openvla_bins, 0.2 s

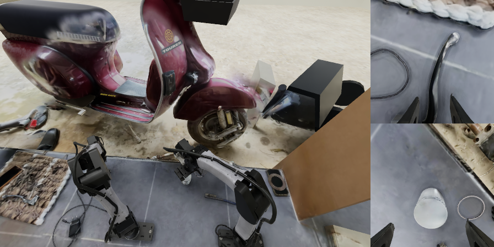R 4 255 817, -18 54 82, 75 -46 47, 88. L -539 270 887, -55 64 53, -25 -74 62, 37. Camera 1146, 1 -68 -74

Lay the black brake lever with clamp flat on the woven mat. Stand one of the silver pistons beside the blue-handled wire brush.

128 128 128 128 128 128 245 128 128 128 128 128 128 104
